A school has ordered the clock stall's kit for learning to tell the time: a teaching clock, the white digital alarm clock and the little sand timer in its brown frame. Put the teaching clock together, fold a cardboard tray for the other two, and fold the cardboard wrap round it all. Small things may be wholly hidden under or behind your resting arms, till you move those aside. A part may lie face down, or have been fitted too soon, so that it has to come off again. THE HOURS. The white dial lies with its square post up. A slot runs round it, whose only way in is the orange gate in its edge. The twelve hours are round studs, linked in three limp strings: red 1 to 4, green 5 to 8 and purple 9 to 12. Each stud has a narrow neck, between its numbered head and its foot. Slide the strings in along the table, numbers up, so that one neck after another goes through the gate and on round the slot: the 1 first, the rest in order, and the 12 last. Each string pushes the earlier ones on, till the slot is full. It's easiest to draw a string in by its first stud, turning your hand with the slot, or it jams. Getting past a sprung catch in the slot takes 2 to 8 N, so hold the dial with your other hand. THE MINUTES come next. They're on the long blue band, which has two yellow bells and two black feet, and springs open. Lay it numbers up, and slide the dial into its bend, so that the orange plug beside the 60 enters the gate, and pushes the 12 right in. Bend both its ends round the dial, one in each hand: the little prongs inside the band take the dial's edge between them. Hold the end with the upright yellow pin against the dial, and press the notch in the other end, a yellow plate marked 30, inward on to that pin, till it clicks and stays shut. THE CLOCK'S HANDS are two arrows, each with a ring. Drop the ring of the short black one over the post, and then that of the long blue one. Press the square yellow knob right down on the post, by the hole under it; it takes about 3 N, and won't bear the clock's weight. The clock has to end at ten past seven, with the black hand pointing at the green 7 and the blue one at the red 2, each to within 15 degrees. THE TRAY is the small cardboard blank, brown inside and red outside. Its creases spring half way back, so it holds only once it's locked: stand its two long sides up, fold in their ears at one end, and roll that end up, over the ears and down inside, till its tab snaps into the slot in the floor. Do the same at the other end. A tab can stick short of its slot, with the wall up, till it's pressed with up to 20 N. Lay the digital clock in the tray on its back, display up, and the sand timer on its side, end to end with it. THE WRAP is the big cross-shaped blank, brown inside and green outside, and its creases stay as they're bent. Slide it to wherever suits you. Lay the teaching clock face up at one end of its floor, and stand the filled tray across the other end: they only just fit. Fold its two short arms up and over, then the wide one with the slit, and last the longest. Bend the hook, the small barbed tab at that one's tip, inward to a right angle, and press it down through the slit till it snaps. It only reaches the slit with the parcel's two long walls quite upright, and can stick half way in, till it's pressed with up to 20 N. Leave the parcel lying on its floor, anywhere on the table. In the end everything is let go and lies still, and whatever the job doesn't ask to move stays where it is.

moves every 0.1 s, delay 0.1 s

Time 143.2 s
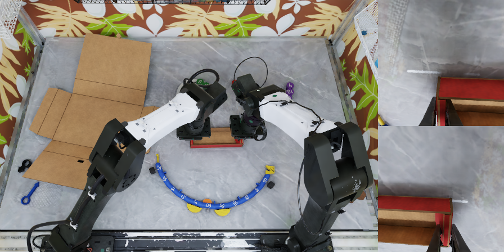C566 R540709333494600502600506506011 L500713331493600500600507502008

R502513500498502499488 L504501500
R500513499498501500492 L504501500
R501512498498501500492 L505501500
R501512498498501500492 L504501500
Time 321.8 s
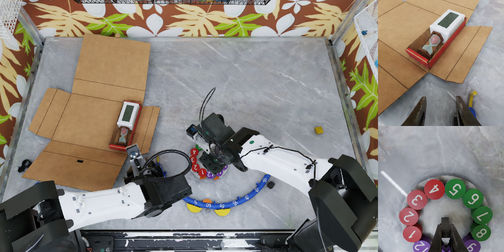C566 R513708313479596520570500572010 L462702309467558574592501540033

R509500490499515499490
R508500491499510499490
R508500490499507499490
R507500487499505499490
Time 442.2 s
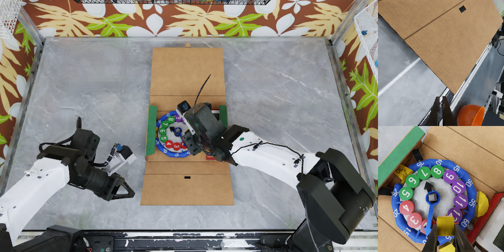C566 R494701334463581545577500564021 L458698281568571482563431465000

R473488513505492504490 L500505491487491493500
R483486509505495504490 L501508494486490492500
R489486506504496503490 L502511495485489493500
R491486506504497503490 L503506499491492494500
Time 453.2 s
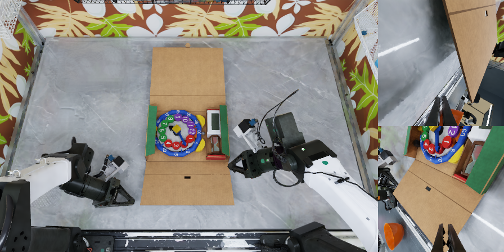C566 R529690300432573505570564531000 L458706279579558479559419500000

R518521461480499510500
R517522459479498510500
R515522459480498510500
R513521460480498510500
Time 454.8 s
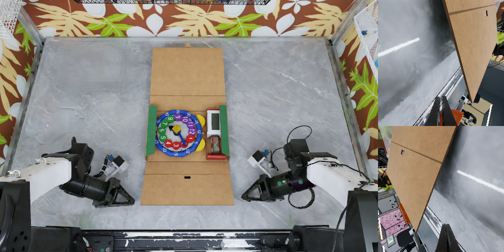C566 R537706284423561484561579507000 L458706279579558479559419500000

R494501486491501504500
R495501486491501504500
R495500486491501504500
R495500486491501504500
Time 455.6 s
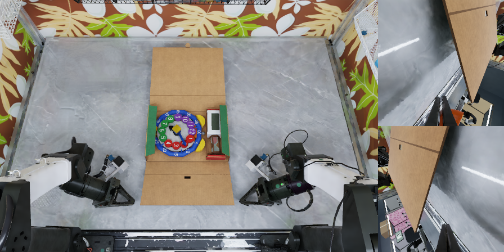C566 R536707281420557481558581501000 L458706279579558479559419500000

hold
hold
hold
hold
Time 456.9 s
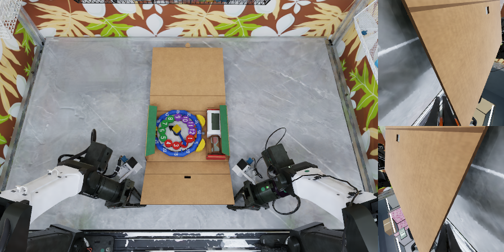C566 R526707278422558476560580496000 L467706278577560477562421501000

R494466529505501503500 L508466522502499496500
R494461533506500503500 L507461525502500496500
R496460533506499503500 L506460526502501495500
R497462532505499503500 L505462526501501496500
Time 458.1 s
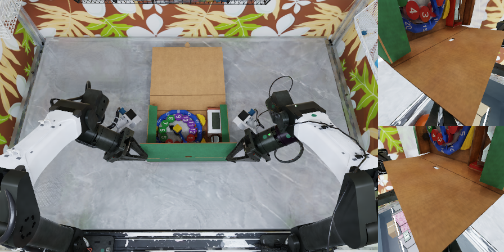C566 R524683309421557480559581498000 L469683308577560479561421501000

R500499535503499501500 L504498532501502496500
R501502537503499501500 L504502535501501496500
R500507540503499501500 L504508537501501497500
R501511541503499501500 L504511538502501497500
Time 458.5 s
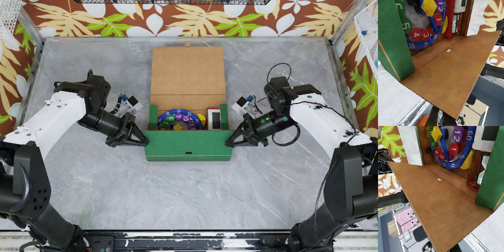C566 R524684320421557479559581498000 L469683319577560478561421501000

R501516539504499501500 L504516538502501497500
R501519539505499501500 L503521537502501497500
R501523536505499501500 L503526532502500497500
R501524533505499500500 L502527527502500497500
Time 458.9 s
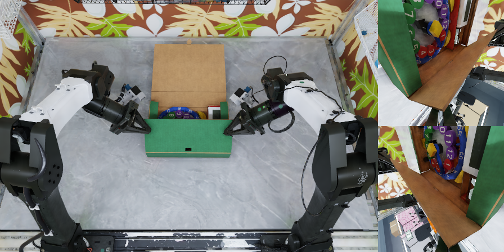C566 R524690330420556477558581496000 L470689330578559478561420502000

R501520527506499500500 L502521521503500497500
R501518523507499500500 L502519519503501498500
R501517521507499500500 L502518517504501498500
R502517521507500500500 L502519516504501498500
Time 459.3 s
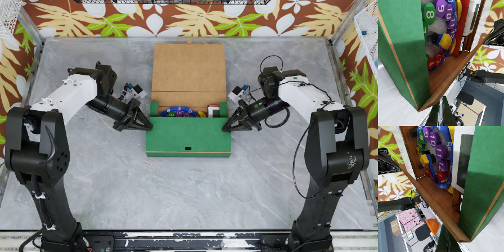C566 R524694333420556477558581496000 L470693333578558477560420502000

R502517520507500500500 L501520513503500498500
R502514518507500500500 L501516512503500499500
R502514517507499500500 L501516511504500499500
R502514516507499500500 L501516511504500499500
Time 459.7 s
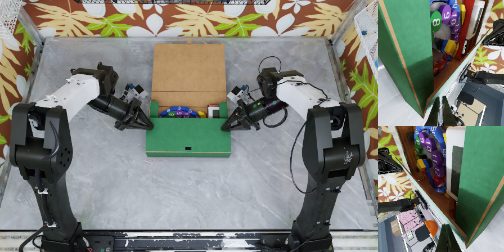C566 R524697335420555477558582496000 L470696335579558478559420501000

R502516516507499499500 L500518510503500499500
R503517515507500499500 L500520509
R503516514506500499500 L500518508
R503513512506500499500 L500515507
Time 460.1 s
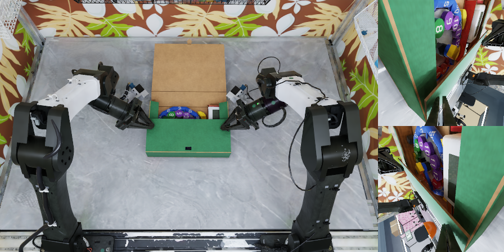C566 R523698336419555478557582498000 L470698335579557478559419501000

R503512510504499498500 L500513506
R503511509504499498500 L500512506
R504511508503499498500 L500512505
R504510508504499498500 L500512505
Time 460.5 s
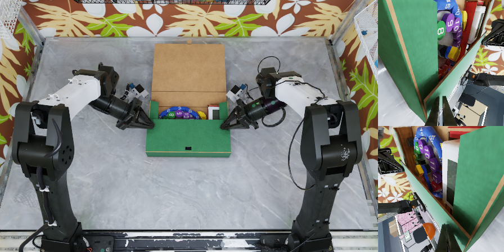C566 R523699337419555479557582498000 L470698336579557479559419501000

R503509508504500498500 L500510504
R503505506504500498500 L500507503
R502503505503500498500 L499504502
R502503504 L499504502
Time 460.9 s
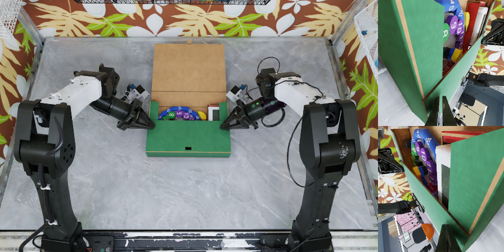C566 R524701338419555479557582499000 L470700337580556479558418501000

R502503503 L499504501
R502502501 L499504501
R502502500 L499504500
R501502500 L499504500
R501502500 L499504500
R501502500 L499503500
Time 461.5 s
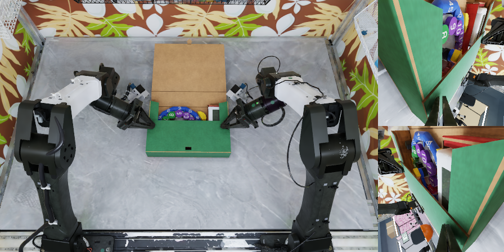C566 R524701338420556480557582500000 L470700337580556479558418500000

L499503500
L499503500
L499502500
L499502500
L499502500
L499502500
L499502500
L499502500
L499502500
L499502500
R513484503507502501516 L505489499505501502500
R525468506514504503516 L510476498510502503500
R532458512519505503529 L516475497516503505500
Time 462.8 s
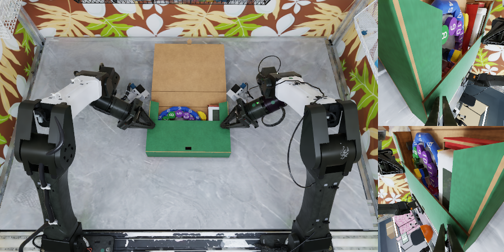C566 R527699340420557484558582503014 L470700337579557480558419498000

R531454515520505505518 L520474496520504505500
R516450513519502508509 L522474495518503503500
R506454519519500510517 L523474496518503501500
R502458528519500511517 L523474497518503500500
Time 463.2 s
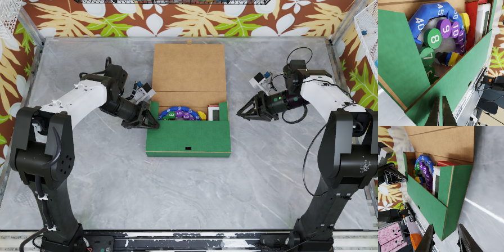C566 R539692346421562501561578513039 L475700336572569488566428480000

R500461534519500511509 L523474497518503499500
R499464540520501512517 L524474496518503500500
R496471542519501513517 L525474495518504500500
R493477541517500514509 L524475495518504500500
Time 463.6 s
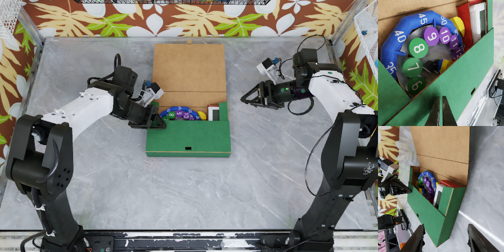C566 R543687357421560515562574526064 L481700336567574497569437465000

R492479543517500515515 L524475495518504500500
R491477545519500515515 L524475495518504501500
R491475544519500514508 L523476495517505501500
R484479544521500514500 L524476495518505501500
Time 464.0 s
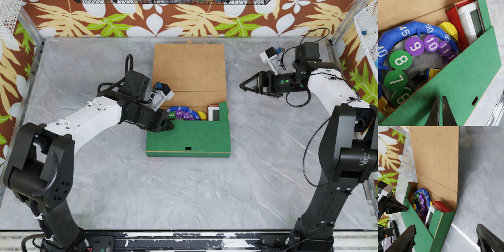C566 R544689373421553529561571535079 L487700336561579508571450450000

R478484543521499514500 L524476495518505502500
R475488538520498513500 L522476494517505502500
R467498528519498512500 L523477493517506502500
R460502519519497511500 L521477494517506502500
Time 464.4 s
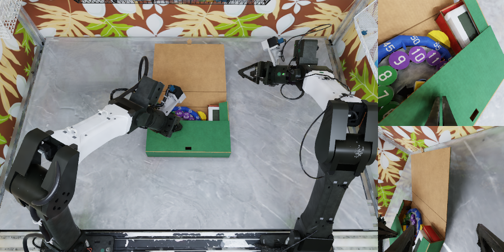C566 R543691384421544542560568542079 L493700336556581517572462441000

R460503515518497510500 L519477493516507502500
R467496514516496509500 L516477493513506500500
R478487510513496507500 L517478493514507501500
R485481504510495506500 L519479493515507502500
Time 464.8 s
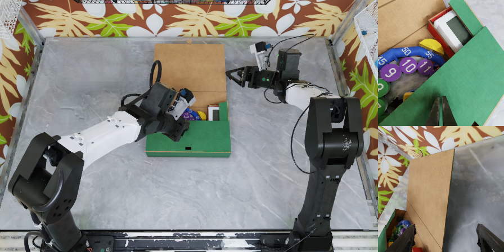C566 R535697389420536548559565548079 L497701336552582526571476434000

R487481499507494505500 L521479491515508503500
R488485495504493505500 L517479491511506501500
R488488493502492505500 L513480494510505500500
R488489492501492504500 L511482495509505499500
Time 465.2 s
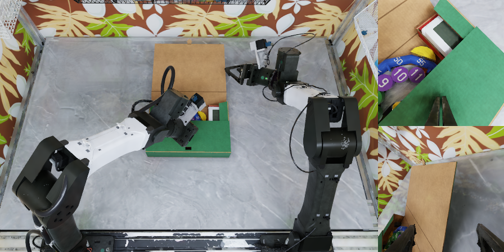C566 R535695390421533551559563551079 L502701334547582533569489428000

R489490492501492504500 L512484494509505500500
R490491493501493504500 L514485493509506500500
R492492495501495503500 L516485492508507500500
R494493497501496502500 L515487492507506500500
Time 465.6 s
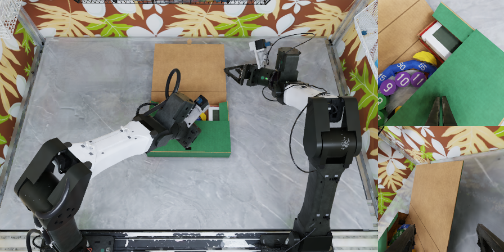C566 R533694389417531547554565553079 L504700335545580539567498426000

R497494499 L511488493505505499500
R499495501 L509489493502504498500
R500497502 L507489493501504497500
R501498502 L507489492500504496500
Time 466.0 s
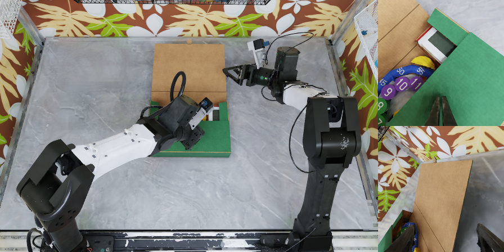C566 R532693388416529545552565555079 L504700335543580542567503426000

L508489492499504496500
L508489491499504496500
L507490492499504496500
L506490493499503496500
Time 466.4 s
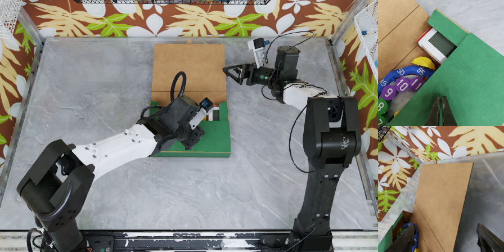C566 R532693388416529546552565555079 L505700335544579542566503425000

L503490495500502497500
L502490497
L501491499
L500495500
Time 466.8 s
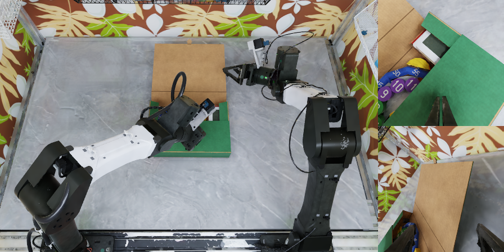C566 R532693388416529545552565555079 L506697334547578541564501423000

L499500500
L499502500
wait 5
R491504503 L499507499
R482508506 L499513498500501500500
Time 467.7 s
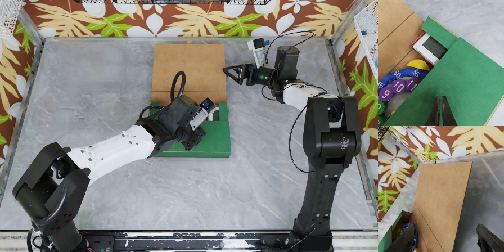C566 R532693389416530546553565555079 L506698333547578541564501423000

R474511510 L500516498
R471516512 L502516501
R476519512 L505512503
R482518511 L505512504
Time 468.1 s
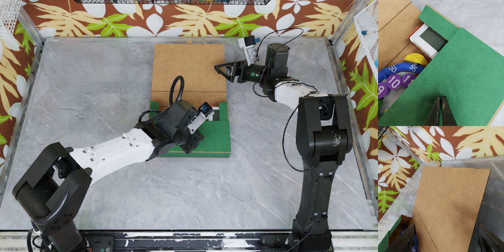C566 R523694392416529545552563557079 L505701332547578541564501423000

R490501501498501501495 L504512503
R496485492498501501495 L503512502
R500477486499501501491 L502511501
R500470480499500501494 L502511500
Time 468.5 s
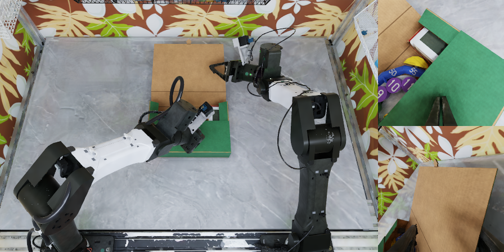C566 R522694392417531546554564555072 L506701333548577542564502423000

R499468476505497499491 L501511499
R498472473511494496494 L499511498498500502500
R497477470516492493491 L498511496497500503500
R497480468519491492494 L496511496497500503500
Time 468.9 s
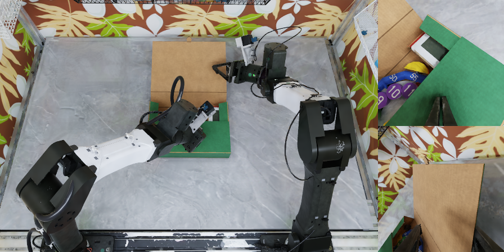C566 R523687386418531548557558559061 L507701334550575543564502423000

R496484467520490492491 L496510495496500503500
R496486466520489491493 L496510495496500503500
R495489466520489491491 L496510496496500504500
R495491464519488491494 L496510497496500504500
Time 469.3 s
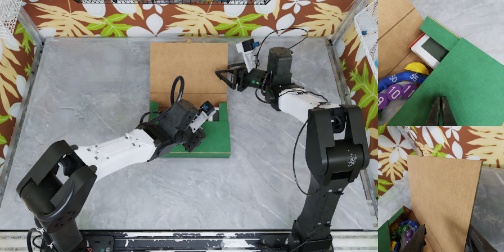C566 R524683378419531549558536573049 L508701335550575543564502423000

R495493463519488491491 L495510498497500504500
R494495462519487491493 L494510498497500503500
R494498461519487491491 L494510498497500503500
R493500461519487490494 L494510499497500503500
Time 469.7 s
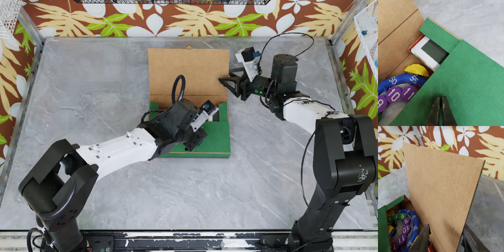C566 R525681370419530550556514582038 L508701335550575543563502423000

R493503462518487491492 L494510499497500503500
R492505464516487491495 L494510499497500503500
R491507467515487492500 L494510499496500503500
R491509468514487492500 L494510499496500503500
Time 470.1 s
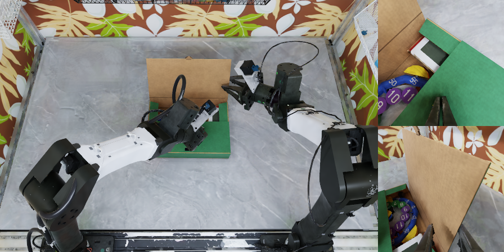C566 R526680364419530551551491586032 L509701335550575543563502422000

R490508473509489495500 L493510498496500503500
R489508477503491498500 L492510498497499503500
R496504481496493502500 L492503497497499503500
R503500483491495505500 L492496496497499503500
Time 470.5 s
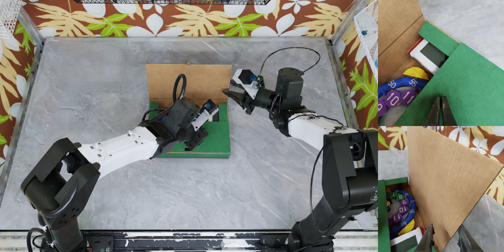C566 R527680362419529551547483586032 L509701335551575542563502422000

R513497478490495505500 L491484491497499503500
R521493474491495504500 L491472486497499503500
R521501464498492502505 L488459489495492500500
R517513456505489499505 L488447495495486495500
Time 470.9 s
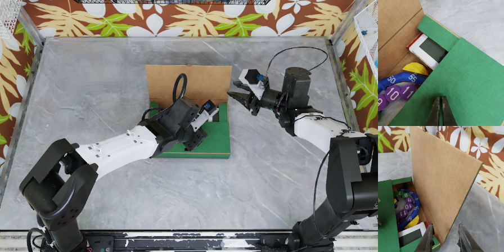C566 R533678357417529548545485588035 L505700331545581536564499423000

R508520460505489499500 L493445503499485492500
R506521460509488498500 L496434514501482488500
R508516461513487498500 L496429521501479486500
R507511466513489498500 L497434522503481486500
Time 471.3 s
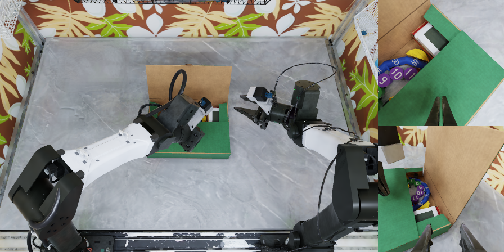C566 R536685347415530542538480590037 L504693331543583536572492431000

R508511465515488498500 L495432523503480485500
R508512462517487498500 L490430524502478485500
R507511465514489500500 L492435523503481486500
R508513462515488500500 L491430524503479485500
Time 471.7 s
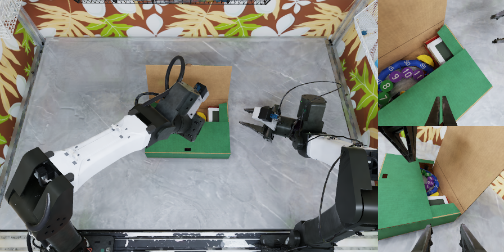C566 R540690339412528539529466589037 L504683335543581539582484444000

R508513460517487500500 L489429522502478485500
R507511464513489500500 L490434520503481486500
R501507472507492502500 L489434521503480486500
R496503481502494503500 L488439518502481486500
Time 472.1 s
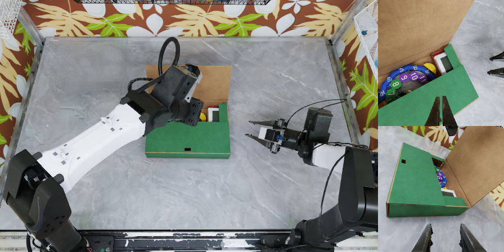C566 R543694332410526536520451585037 L503673340543580543588475459000

R496501485499496504500 L488438518502481486500
R497501487498497504500 L490447516504485489500
R497501487497497504500 L491454514504487490500
R497501488496498504500 L491459512504488491500
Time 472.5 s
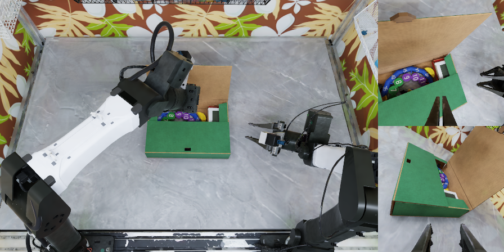C566 R543694331409524534518449584037 L501664342543578546590468471000

R498501490496498503500 L491459513504488491500
R499501493497499502500 L492459514505489491500
R500499497 L493462514505490492500
L493464513505490492500
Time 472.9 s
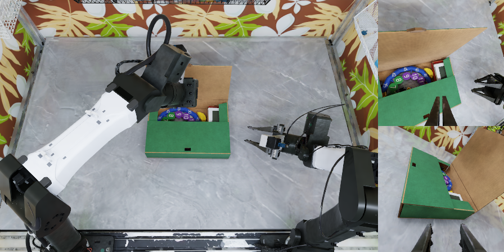C566 R542694328408523532518452586037 L501660344543577547591464477000

L493465513505491493500
L492465513505491493500
L493465513506492493500
L493468511507493494500
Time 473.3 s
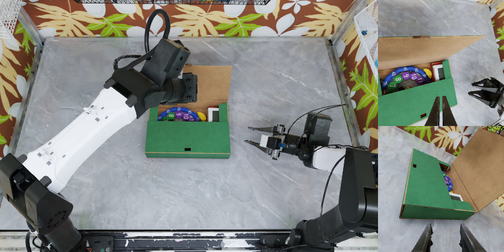C566 R542694328408523532518452586037 L500657345542577547591462482000

L494471510507494494500
L494471510507495495500
L494471509507495495500
L495471510507495495500
